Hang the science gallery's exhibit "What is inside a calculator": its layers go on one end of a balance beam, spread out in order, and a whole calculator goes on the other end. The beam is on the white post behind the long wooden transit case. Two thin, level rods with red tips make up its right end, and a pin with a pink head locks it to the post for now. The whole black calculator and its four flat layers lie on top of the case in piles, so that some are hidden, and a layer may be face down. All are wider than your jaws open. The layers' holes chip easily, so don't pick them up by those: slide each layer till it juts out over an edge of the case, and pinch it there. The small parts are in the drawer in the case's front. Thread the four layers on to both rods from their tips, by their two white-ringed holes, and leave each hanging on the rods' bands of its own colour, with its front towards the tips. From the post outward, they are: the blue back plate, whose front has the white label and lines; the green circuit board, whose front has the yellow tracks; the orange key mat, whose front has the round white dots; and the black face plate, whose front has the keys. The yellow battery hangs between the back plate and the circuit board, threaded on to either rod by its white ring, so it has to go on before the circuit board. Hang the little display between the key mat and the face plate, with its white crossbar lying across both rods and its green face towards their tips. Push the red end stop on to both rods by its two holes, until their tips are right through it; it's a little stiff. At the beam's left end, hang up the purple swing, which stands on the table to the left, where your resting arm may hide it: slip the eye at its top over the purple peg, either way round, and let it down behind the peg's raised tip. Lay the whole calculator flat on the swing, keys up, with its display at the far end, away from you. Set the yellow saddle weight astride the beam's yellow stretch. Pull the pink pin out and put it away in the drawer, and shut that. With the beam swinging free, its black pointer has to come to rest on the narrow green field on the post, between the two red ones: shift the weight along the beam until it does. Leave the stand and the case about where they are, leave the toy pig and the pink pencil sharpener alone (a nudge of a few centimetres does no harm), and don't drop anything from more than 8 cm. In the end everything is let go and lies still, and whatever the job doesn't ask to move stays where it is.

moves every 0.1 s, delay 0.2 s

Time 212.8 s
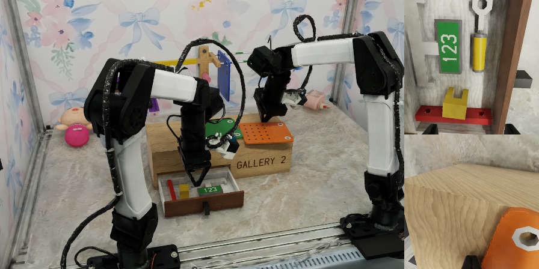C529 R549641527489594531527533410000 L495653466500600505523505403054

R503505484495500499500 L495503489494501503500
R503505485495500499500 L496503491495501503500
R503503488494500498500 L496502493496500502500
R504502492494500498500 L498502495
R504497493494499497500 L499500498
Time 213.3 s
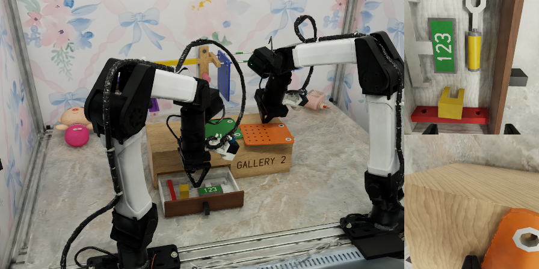C529 R549641526489594531527533410000 L495653465500600503522502403054

R503491495494500498500
R499484500497499500500
R495478504500499502500
R495483505
R496489504
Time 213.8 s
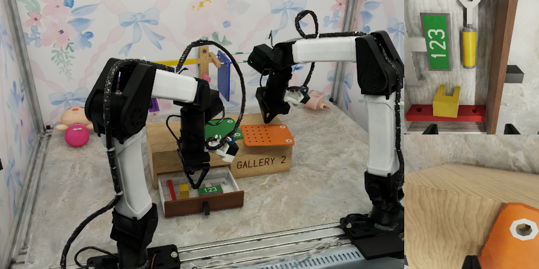C529 R550638524491596526528528408000 L494653464499600500522500402054

R497496503
R497498504
R496497505
R495497505
R496497505
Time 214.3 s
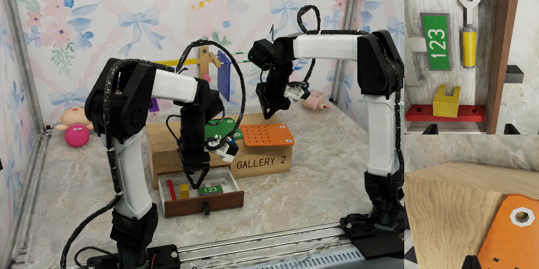C529 R550635524491596526529527408000 L494653464499600500522500402054

R497498504
R499499503
hold
hold
hold
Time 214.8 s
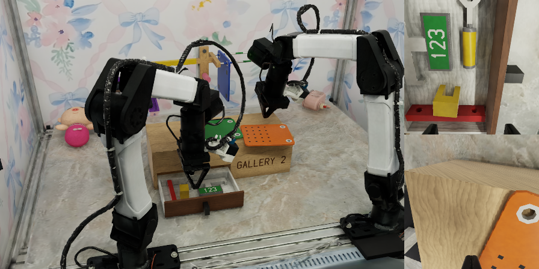C529 R549635524490596526529528408000 L494653464499600500522500402054

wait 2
L512509506502500499487
L523517512503499498487
L522516511503499498492
L523519510503499498487
L522518509503499498487
L518516506502500499492
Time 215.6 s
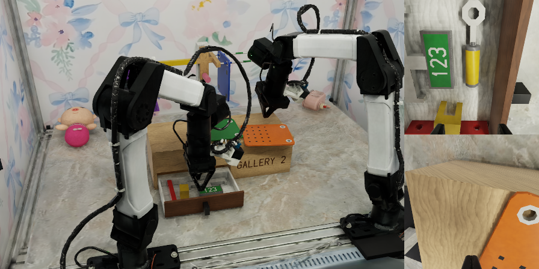C529 R549635524490596526529528408000 L499658466499600500522501402039

L512519503
L507518502
L504516501
L504516501501500500495
L503513501501501500494
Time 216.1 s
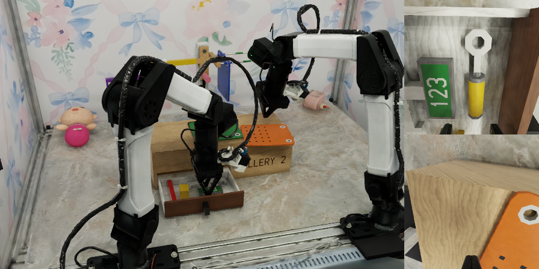C529 R549635525490596526529528409000 L503664467500600501522501402029

L503512501
L502510499
L501509498500501501500
L500509497
L499510496499500501500
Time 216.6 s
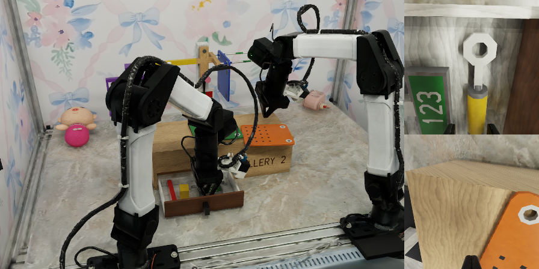C529 R549635525490596526529528409000 L503669468500600501522501402024

L499508496
L501505498
L501503499
L501502499
L501502499
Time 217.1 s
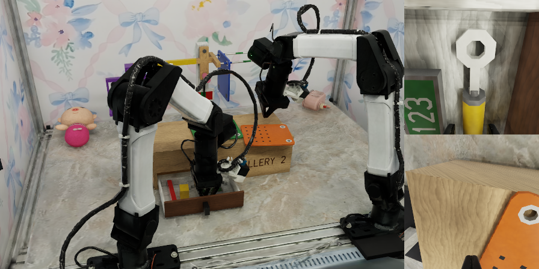C529 R549635525490596526529528409000 L503671467499600500522500402024

L501502498
L501502498
L501501499
L500501499
hold
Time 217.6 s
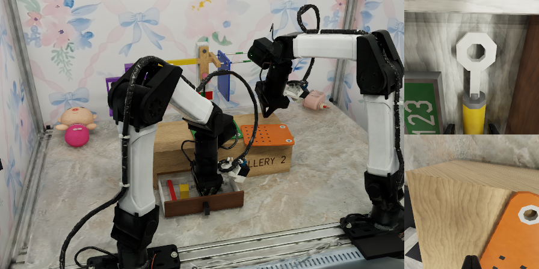C529 R549635525490596526529528409000 L503671467500600500522500402024

hold
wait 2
R501485500513490499500 L500499501500501501476
R503469500527480499500 L500499501500501501476
R508456494535474498500 L500499501500501501487
R509443491540471500500 L500499501500500501487
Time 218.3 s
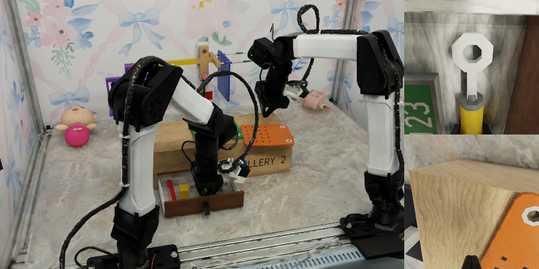C529 R549635525489595529532531411000 L503672466499600500522500402014

R506443489543470501500 L497492497499501502486
R505453486543470499500 L495485494497501503490
R501466484540473498500 L494473493497500503490
R497470485537475499500 L495462494
R494474484537476501500 L496452495
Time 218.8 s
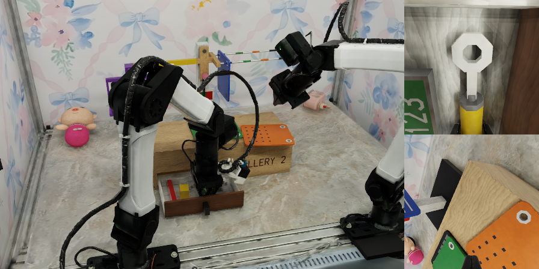C529 R555620516472575560558563448000 L502671465497600498522499402014

R493475482537475501500 L496446495500499500490
R491476478538474502500 L498441493501498499490
R488475475539472503500 L498439490501497498490
R487476473539472504500 L503436490505496494490
R487477471538472504500 L507434493508494490490
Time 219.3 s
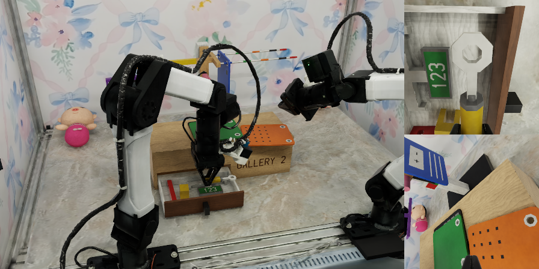C529 R556618507452550572569572495000 L503654466498600499522500402014

R484476472538471505514 L513436503512492485490
R482475473538471505507 L518440513514491482490
R479485488534474504535 L524447530517490478490
R478494502530479503529 L529451543520489475490
R482490504523485504518 L533452555524488471490
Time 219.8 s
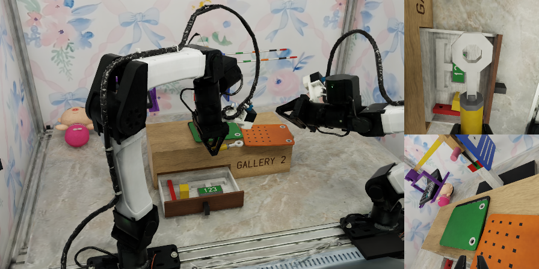C529 R553618498429524566562565543015 L508632468510599513529510405014

R487486497517489505500 L534449564527486469490
R494474491514492507500 L534446567528486467490
R497470492512495508500 L534444568529487467490
R499480494508496506500 L531449565529487468490
R500485495506497505500 L529457561528488469490
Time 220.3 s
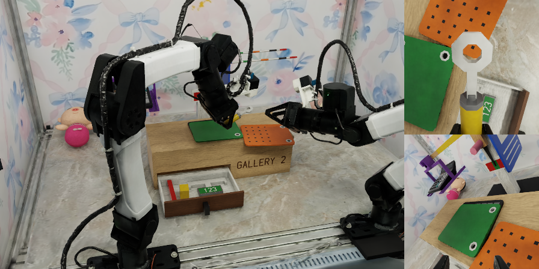C529 R548621500421515559556557560038 L517621486531587538547521414014

R500489496505498504500 L523478551524490473490
R501494497503499502500 L518491544521491477490
R501500498 L512489533516493483490
R500502499 L508480525514495487490
R500503500 L505472519512497490490
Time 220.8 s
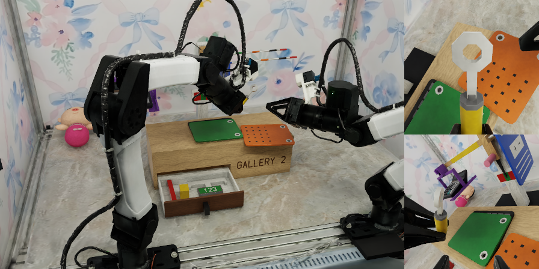C529 R548617499419508558552555566038 L525619500544568559562524425014

R500503500 L502474514510497492490
R500503500 L500479511508498494490
R500503500 L499481510507498494490
R500502500 L499483508507498495490
L500487505505499497490
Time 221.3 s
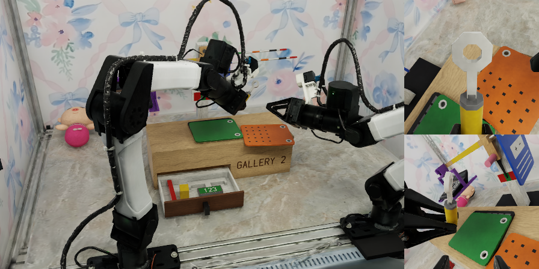C529 R548616499419507557551555566038 L527619505547561564566524428014

L500490501503500498490
L499493499
L499494499
L499497499
hold
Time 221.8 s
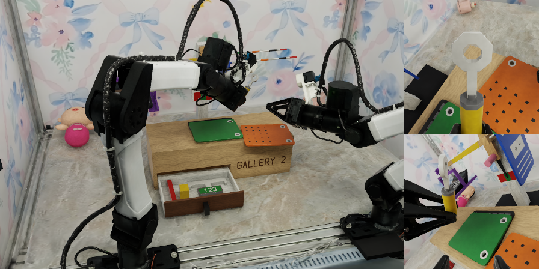C529 R548617499419507557551555566038 L527615507548556568568525431014

hold
hold
hold
hold
hold
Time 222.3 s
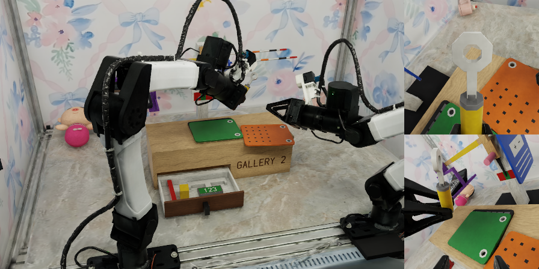C529 R548617498419508557552555566038 L527614507548555568568526431014

R494493503499499500500
R488488505499499499500
R483478508
R480469510500498500500
R481465511502499501500
R482467512502499501500
R481476512
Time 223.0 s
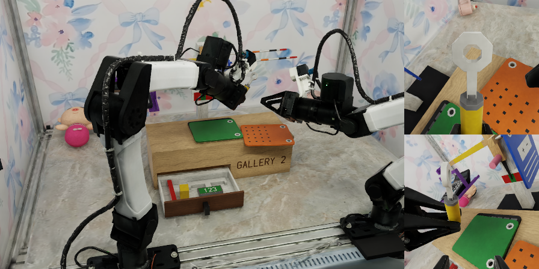C529 R544613500418510556551555566038 L527614507548555568568526431014

R482483512502500501500
R485489509
R487491508
R489487508503501503500
R489483509504501503500
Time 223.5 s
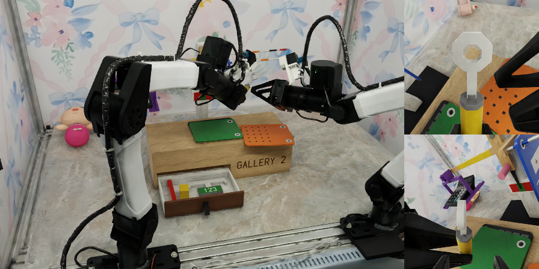C529 R537607504417511555551555566038 L527614507549555568568525431014

R489483508504501504500
R489484508504500503490
R489486507503500503490
R489487507503500503495
R492486505503500503500
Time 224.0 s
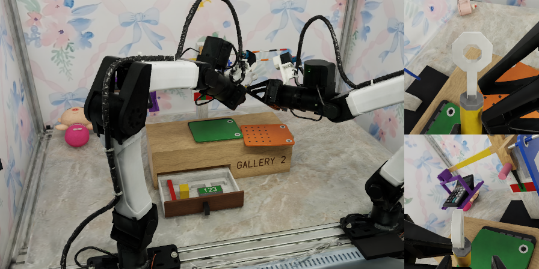C529 R534608507417512555551555566031 L527615507549555568568525431014

R494486504503500503500 L502500499
R496486504503501503500 L502500499
R496486504503501503500
R496486504503501503500
R496486504503501503500
R497487503503501503500
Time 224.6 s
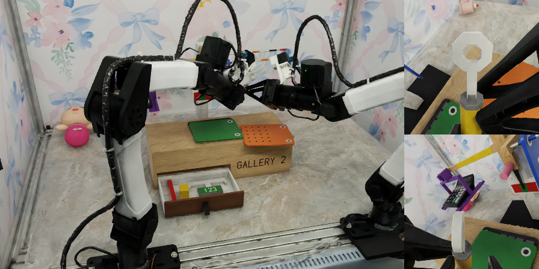C529 R533608507417512554551555566029 L526615507548555568568525431014

R499492501502500502500
R499497500
hold
hold
hold
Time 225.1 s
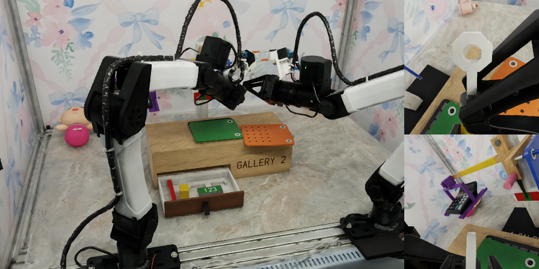C529 R532605508417508555550555567029 L526615507548555568568525431014

R500500500500500500472
R500500500500500500472
R500500500500500500487
R500500500500500500487
R500500500500500500487
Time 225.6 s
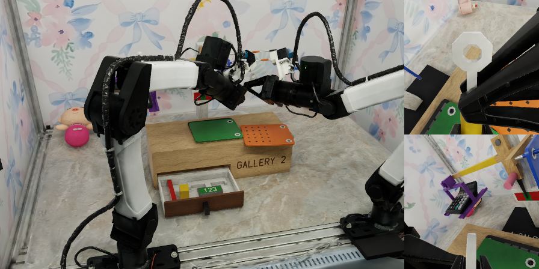C529 R532605508417508555550555567014 L526615507548555568568525431014

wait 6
L500500500500500500516
L500500500500500500516
L500500500500500500515
hold
L492496488499500501500
L483491476497500502500
L472489465496495501500
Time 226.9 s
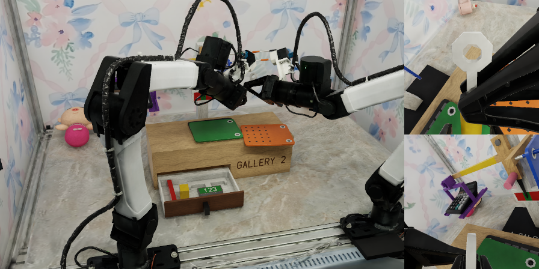C529 R532605508417508555550555567014 L526615507548555568568525431029

L464489460495490499500
R512506494499500497490 L454506454490481499500
R524511487498500494490 L447524451486474498500
R543514497499505488490 L443537448482470499500
R557519510499510482490 L440540448482467499500
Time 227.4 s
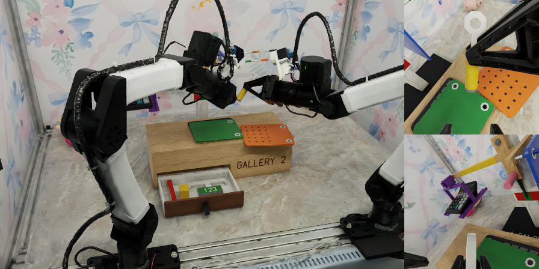C529 R532604508417509555550554567014 L516609494544557570574522436029

R563522526499514478490 L444540452482464498500
R563526530498515476490 L447543453482463498500
R562520530499515476490 L455547457482461497500
R562513528501514478490 L460550460481459497500
R562511526502514479490 L469551468483461496500
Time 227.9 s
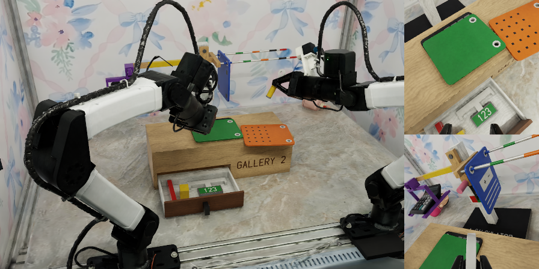C529 R555605516432520570571541557014 L499621473521569569592509463029

R563512524503514480490 L474551475485464495500
R563513524502515480490 L480551488489470495514
R562512525502515481490 L486549498493477496514
R552508532502515483490 L487549502495483500519
R544506538502515485490 L487550504496487502512
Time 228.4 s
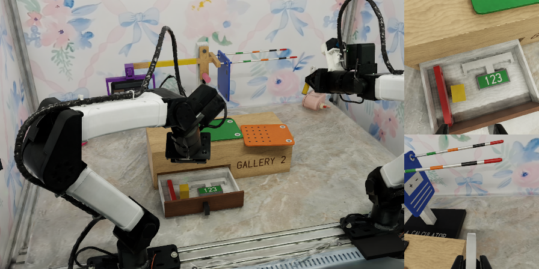C529 R581608529458530586591519538014 L493640462502582557600500497039

R525502548502513488490 L489533504498490502507
R512496555503511490490 L492516505501493501500
R496490560504509493490 L496502505503495499500
R486487561504507495490 L494500504503496500500
R480488545503504497490 L492502502501497501500
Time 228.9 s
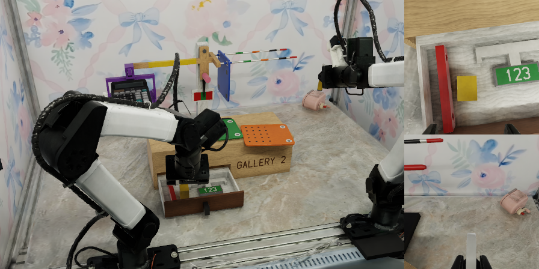C529 R592611545477537590597504523014 L490654462494586551600502508054

R481491530502503499490 L491502501501497502500
R482495517 L492502500501497502500
R480498513501501501490 L495501499
R486501509 L497501500
R495502505 L498501499
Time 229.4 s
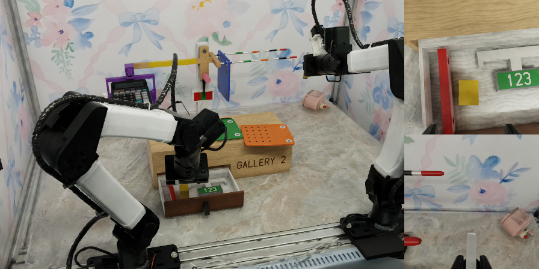C529 R583608563482535592598498520014 L490654463493585552599501511054

R501500502
R502498502
R501498502
R501498501
hold
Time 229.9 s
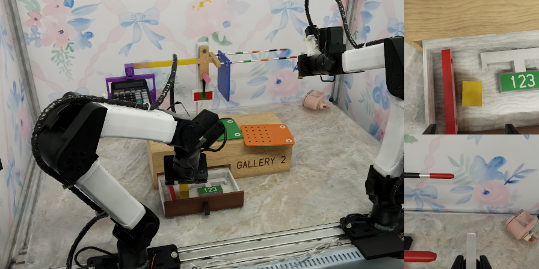C529 R580609564482535592598497521014 L489654463492585553599502512054

hold
hold
hold
hold
R498502499 L504506511501502499487
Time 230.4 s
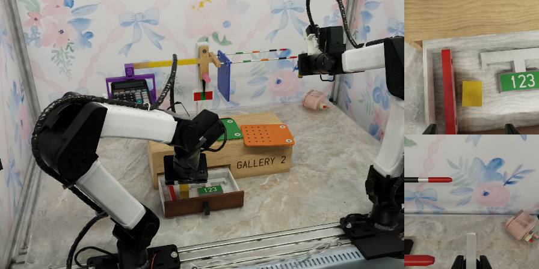C529 R580608565482535592598499519014 L489654463492585553599502512054

R497502498 L507511520502503498487
R496502497 L509512521502504497492
R493503496 L509514519502504497500
R492503495 L509513516502504497500
R493504494 L507512514501503498500
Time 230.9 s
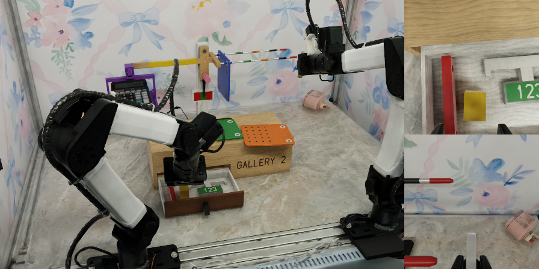C529 R580608565482534592598499519014 L488658466491584553599503513042

R496504495 L507511512501503498495
R499504496 L507509511501503497495
R501504496 L506509509500503497500
R500504496 L506507507500503498500
R500505496 L505506506500503498500
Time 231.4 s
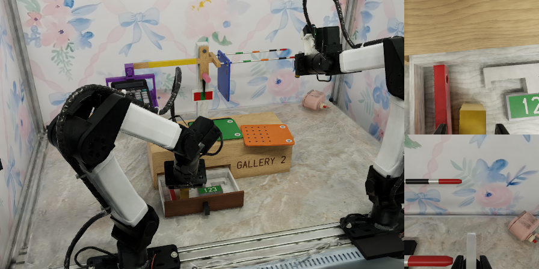C529 R578608564482534592598499519014 L488663470491584554599502513038

R500505496 L504507505499502499500
R500504497 L502509504
R500501497 L503508503
R500498498 L504505502
R500497498 L505502503499502498500
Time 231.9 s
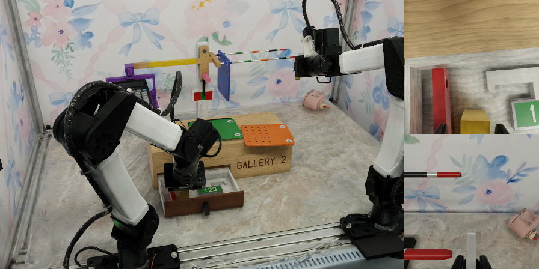C529 R578609564482535592598499519014 L487665471490584553599503513038

R500497499 L506501503
R500497499 L505501503
R500498500 L506501503499503498500
L505500503
L505499503
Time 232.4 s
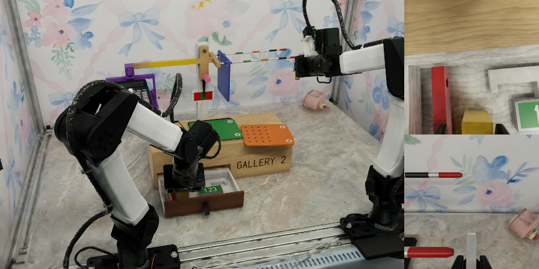C529 R578609563482535592598499519014 L487666471491585552599503513038

L503499502
L502498502
L501497502
L501497502
L501497502
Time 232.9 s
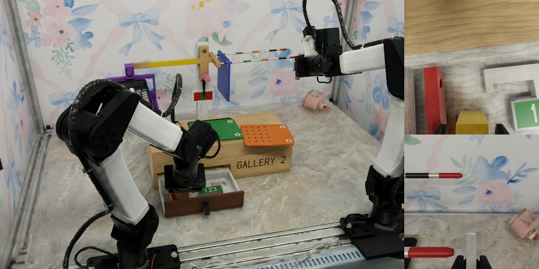C529 R578609563482535592598499519014 L488667471493586551599502510038

L501497502
L500498501
hold
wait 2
R499500500 L499499500501499501462
R498500499 L499499500501499501462
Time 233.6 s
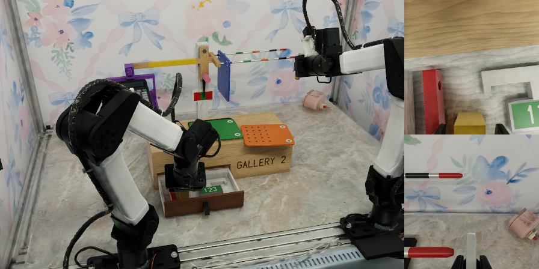C529 R578609563482535592598499519014 L488666471493585552599502510038

L500499500501499501477
L499499501501499501477
R499500500 L496494497499499502477
R497500499 L494488493497499503490
R495500499 L493476492496499504490
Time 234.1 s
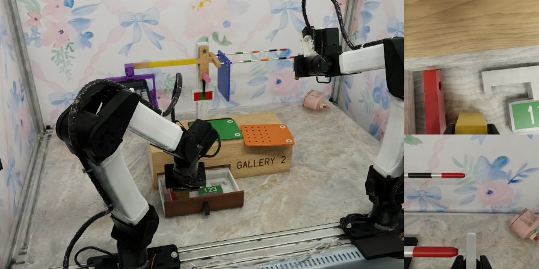C529 R577609563482535592598499520014 L488666471493585552599502510024

R494500499 L494466493497499503490
R494500499 L495460489498499503490
R495500499 L495459483497499503490
R495500500 L494472483496499504490
R494500500 L493472484496499504490
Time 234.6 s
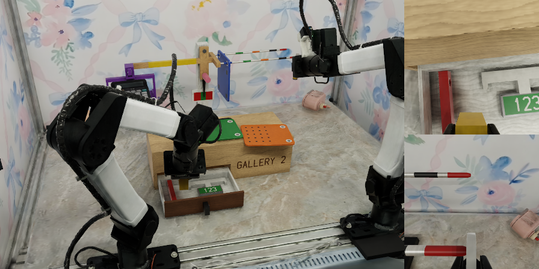C529 R576609562483535592598498519014 L488654470492586551599503511024

R494500500 L493471484496499505490
R494500500 L495471486497500504490
R493501500 L497464492499501502490
R493502500 L497463495499501501490
R493503500 L498465497500502501490
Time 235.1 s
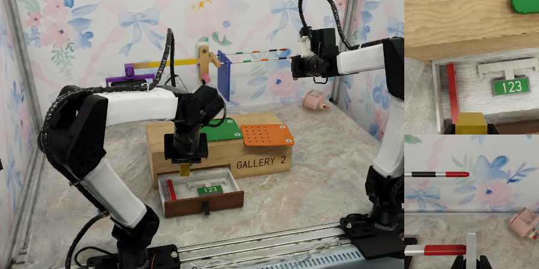C529 R576609562485535592598497517014 L489641467492586550599504509024

R490503499 L497468507500503500490
R488503499 L495474516499505501490
R488503499 L492482528499506501490
R489503499499497501490 L493490536500507500490
R489503499499496501490 L497497533500507499490
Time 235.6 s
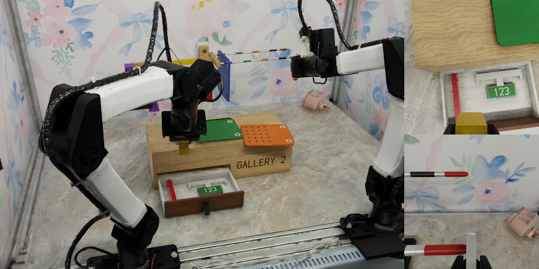C529 R576609562486535593599497516014 L488627471493585553600502509024

R488502499499496501490 L498497537501507498490
R489503499499496501490 L498494542503507498490
R490502499500496501490 L498493538504506497490
R491502499499496501490 L497495539504505497490
R494502499 L496496540504505497490
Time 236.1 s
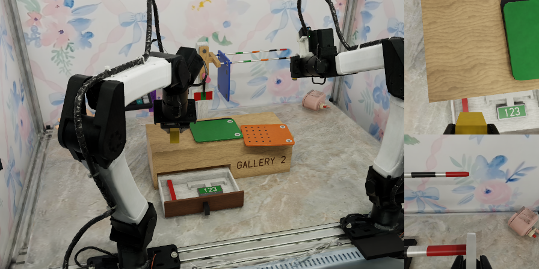C529 R575609562486535593599498516014 L482627483492586551600504509024

R502502501 L497496535504504497490
R506502502 L500500531504504498490
R507502502 L503504526504504497490
R507501502 L503509523504503497490
R506501502 L503511521504502497490
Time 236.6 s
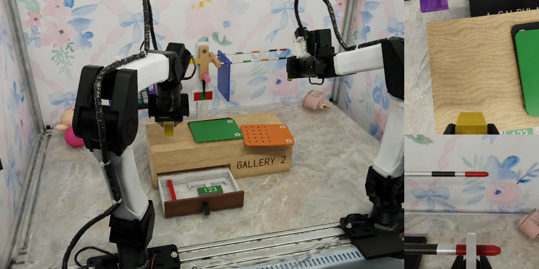C529 R571609561480535592598499521014 L478628494493586551600504508024

R505501502 L504512516503502498490
R504501501 L504515511502502498490
R504501501 L503515508
R504501502 L502514507
R504501502 L503511507500502498490
